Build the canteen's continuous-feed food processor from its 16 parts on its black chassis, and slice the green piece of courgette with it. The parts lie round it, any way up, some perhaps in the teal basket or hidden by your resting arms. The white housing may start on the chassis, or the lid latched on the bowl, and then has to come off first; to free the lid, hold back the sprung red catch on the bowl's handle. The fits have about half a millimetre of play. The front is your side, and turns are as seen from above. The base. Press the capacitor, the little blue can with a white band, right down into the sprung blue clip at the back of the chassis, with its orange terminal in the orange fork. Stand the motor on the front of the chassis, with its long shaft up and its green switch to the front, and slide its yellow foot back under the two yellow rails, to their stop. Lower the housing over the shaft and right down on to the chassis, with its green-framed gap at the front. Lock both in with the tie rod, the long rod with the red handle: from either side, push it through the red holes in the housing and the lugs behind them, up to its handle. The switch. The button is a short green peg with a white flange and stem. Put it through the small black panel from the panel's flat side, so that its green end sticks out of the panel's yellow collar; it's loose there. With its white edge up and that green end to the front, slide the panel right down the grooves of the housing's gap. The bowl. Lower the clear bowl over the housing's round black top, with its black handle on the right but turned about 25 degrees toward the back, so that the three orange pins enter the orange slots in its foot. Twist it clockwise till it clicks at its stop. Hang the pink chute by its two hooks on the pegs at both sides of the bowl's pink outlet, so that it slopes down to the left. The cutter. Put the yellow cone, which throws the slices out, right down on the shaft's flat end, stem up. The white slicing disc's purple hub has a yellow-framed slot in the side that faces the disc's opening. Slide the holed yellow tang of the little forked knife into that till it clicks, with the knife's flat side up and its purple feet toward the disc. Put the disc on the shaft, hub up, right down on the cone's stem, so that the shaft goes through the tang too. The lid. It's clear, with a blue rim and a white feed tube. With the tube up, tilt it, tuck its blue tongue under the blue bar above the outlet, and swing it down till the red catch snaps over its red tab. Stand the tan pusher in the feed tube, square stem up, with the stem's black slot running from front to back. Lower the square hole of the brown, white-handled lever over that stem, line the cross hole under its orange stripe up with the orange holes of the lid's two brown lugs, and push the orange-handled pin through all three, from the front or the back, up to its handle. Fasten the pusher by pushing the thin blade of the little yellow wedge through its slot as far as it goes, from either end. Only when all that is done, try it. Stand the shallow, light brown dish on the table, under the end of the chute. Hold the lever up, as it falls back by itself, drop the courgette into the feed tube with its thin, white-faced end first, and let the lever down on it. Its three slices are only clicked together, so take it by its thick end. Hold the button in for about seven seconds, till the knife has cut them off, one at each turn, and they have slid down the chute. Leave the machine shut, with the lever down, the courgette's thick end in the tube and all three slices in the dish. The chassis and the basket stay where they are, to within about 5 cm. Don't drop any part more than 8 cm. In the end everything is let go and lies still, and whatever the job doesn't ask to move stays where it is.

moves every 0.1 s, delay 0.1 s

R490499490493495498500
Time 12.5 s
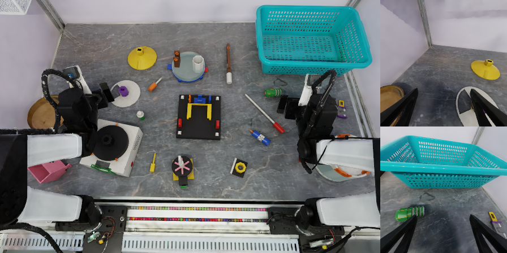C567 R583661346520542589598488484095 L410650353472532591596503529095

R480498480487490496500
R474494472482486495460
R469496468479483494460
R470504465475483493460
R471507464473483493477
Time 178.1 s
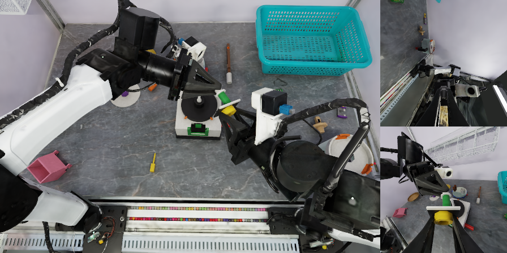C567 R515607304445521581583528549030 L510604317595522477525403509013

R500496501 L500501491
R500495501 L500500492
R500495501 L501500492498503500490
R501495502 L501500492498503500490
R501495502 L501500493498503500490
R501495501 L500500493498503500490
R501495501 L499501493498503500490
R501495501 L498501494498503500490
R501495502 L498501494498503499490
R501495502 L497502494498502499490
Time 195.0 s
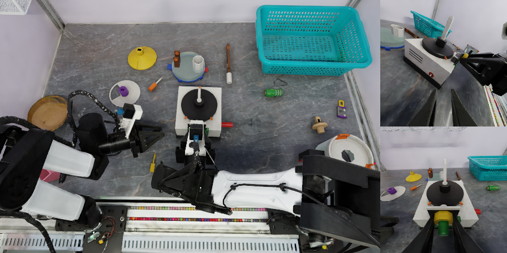C567 R499650312503526597600502496030 L472656314592521532538458418026

R504503500
R503503500
hold
hold
hold
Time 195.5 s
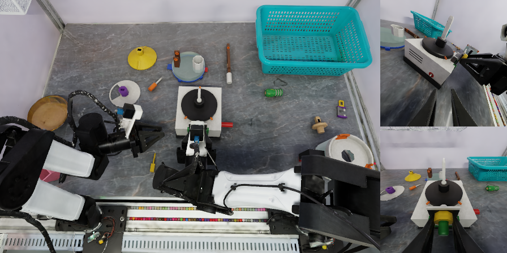C567 R499651312503525597600501496030 L472656314592521532538458418026

R501501500
R501503500
R500504500
R500505500
R500504500
R500504500
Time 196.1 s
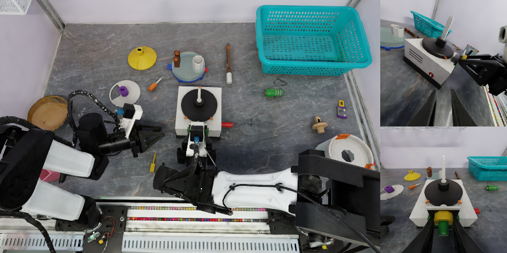C567 R500652312504525597600500496030 L472656314592521532538458418026

R500504500
R500504500
R500503500
R500502500
hold
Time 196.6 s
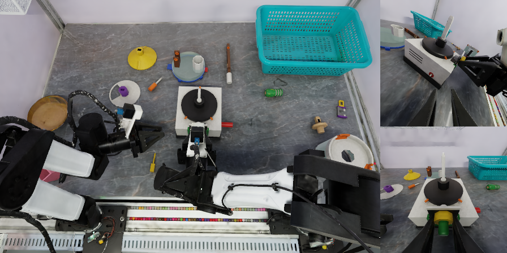C567 R500653312504525597600500496030 L472656314592521532538458418026

hold
R500505500
R500509500
R500513500
R500514500
R500513501
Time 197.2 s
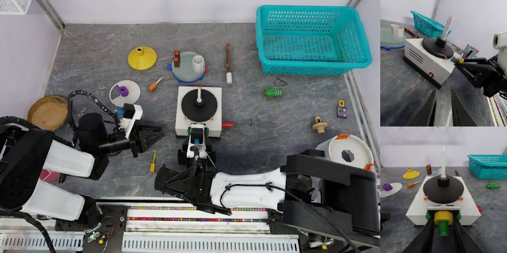C567 R500656312504525597600500496030 L472656314592521532538458418026

R500512501499500500490
R500509501
R500508501
R500509501
R500510501
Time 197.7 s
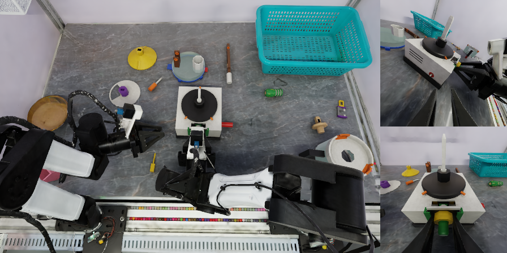C567 R500659312504525597600499496030 L472656314592521532538458418026

R501510501498500500490
R501509501
R500507500
R501506500
R501505501
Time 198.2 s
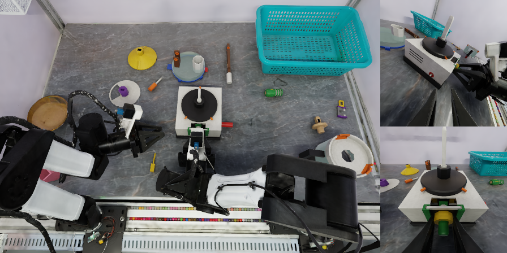C567 R500661312504525597600499496030 L472656314592521532538458418026

R501505501
R501505500
R501505501
R501504500
R500504500
R500504500
R500504500
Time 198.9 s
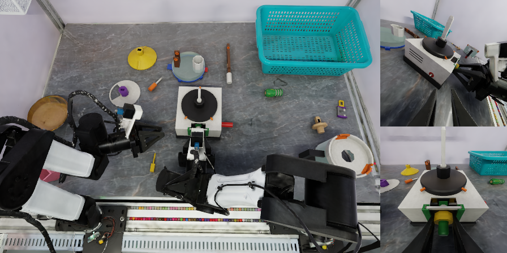C567 R500662312504525597600500496030 L472656314592521532538458418026

R500504499
R499504499
R500504499
R500504499
R499504499
R500504499
R500502500498499499514 L495493500501495505500
R500501500498499499507 L490486500502489511500
R499499492498499499506 L482475500503484515500
R499496484 L476475500501481517500
R499490480 L471484498495480518500
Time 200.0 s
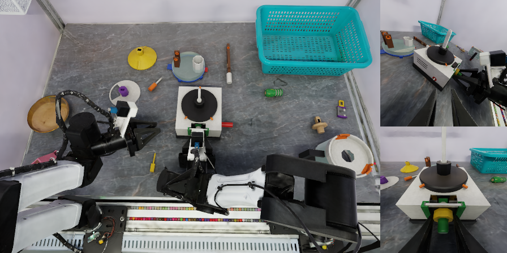C567 R500664311503528596600499497036 L469647314587524544549468419026

R497484479503501501500 L468487500491479519500
R497482486504501503500 L474493501491484515500
R500481489500498499500 L472490500492484515500
R502479491496495495500 L470486498493483515500
R499478492496494496500 L474481498497486513500
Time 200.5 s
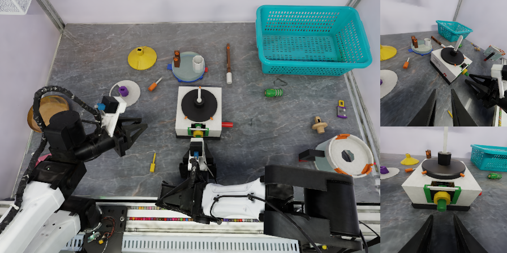C567 R501665304503533594600493499036 L460640314570541558570476432026

R502476491493492494500 L473470499501485513500
R507479490491490490500 L471470498501484515500
R507482492493491491500 L476475499501487512500
R511481493492490491500 L475471499502486513500
R515482494490488489500 L473471498502484515500
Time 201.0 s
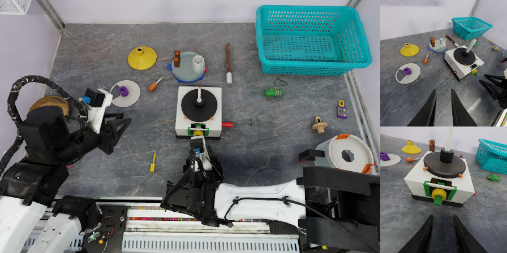C567 R504661300498546589598485510036 L451631314552551569583488446026

R522482494488487487500 L479474499502487512500
R525480494487486486500 L485480500503491508500
R530482497486485485500 L490489500503494504500
R534485497485485484500 L494489500503497502500
R538487497485484483500 L497486501505498501500
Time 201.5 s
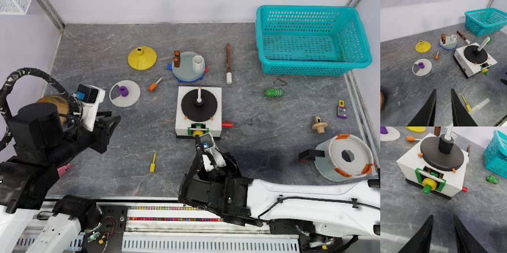C567 R514657297494564577592474529036 L445628313537558572590497456026

R538487496485483483500 L499485501505499500500
R541489497485482483500 L500484501505500500500
R543490497485482483500 L500487501504500499500
R544491498485481483500 L501493501
R544491497484480483500
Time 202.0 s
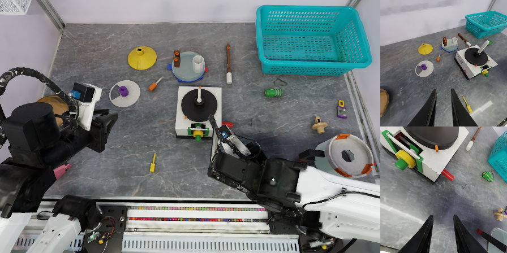C567 R531654296498581559581467549036 L445625313536555575590500457026

R529493497489484488500
R528492497489483488500
R529490499489482488500
R537487504488482488500
R538483505488480488500
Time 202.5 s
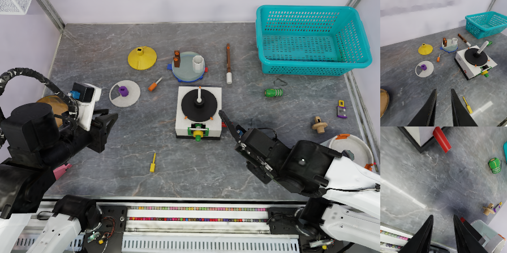C567 R547655294507592538567467567036 L445624313536555575590500457026

R535483505487478488500
R534485504486477487500
R533488505486476486500
R531490505486477486500
R521490505491480490500
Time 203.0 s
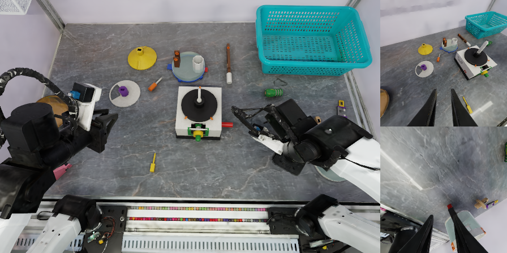C567 R563654295517597517550476583036 L445624313536555575590500457026

R519490506492482490500
R518490506493483491500
R519490507494485490500
R518490508494486490500
R516490508495487490500
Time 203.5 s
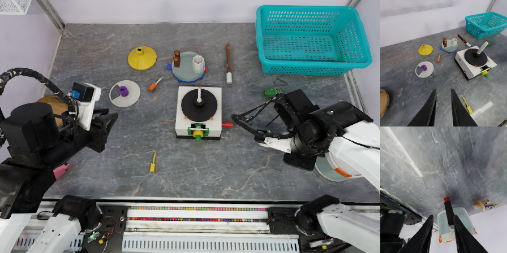C567 R570654295525597504534487593036 L445624314536555575590500457026

R516491508496488490500
R515491507496489490500
R515492507494488488500
R514493507492486487500
R513493507493487487500
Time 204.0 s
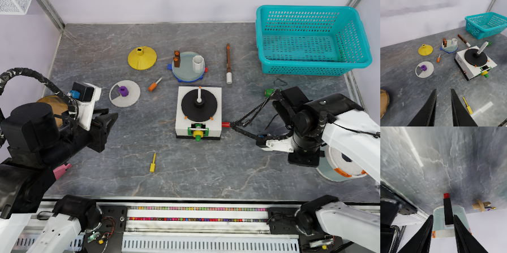C567 R573655295534594496522496597036 L445624314536555575590500457026

R510491506497489491500
R508489507500492494500
R506488507502494496500
R506488506502495496500
R505489506503496496500
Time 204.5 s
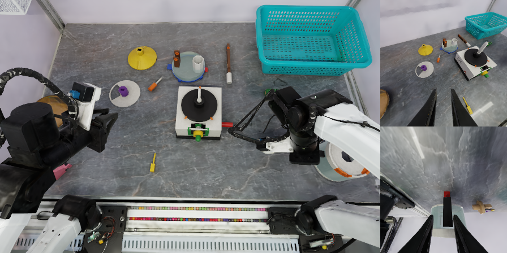C567 R575656295540591492516502599036 L445624314536555575590500457026

R505489506502496496500
R504491505502497497500
R503493503502497498500
R502497501
R501498500
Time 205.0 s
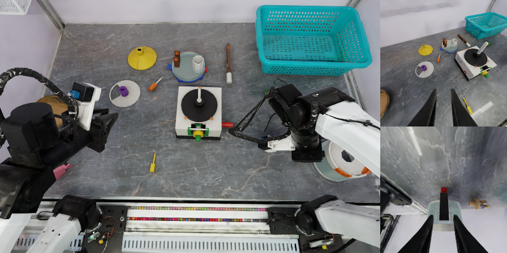C567 R577654297543590494513500599036 L445624314536555575590500457026

hold
hold
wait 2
R503509501500500501500
R505515501500499502500
R506517501
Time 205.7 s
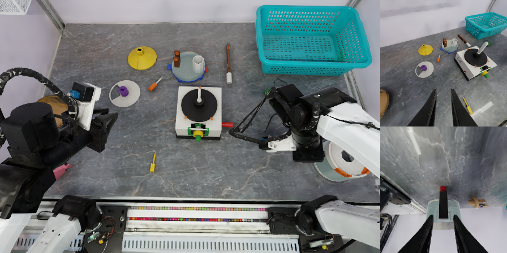C567 R577654297543590496511499599036 L445624314536555575590500457026

R507518501
R505516503
R505515503
R504512503
R504511502
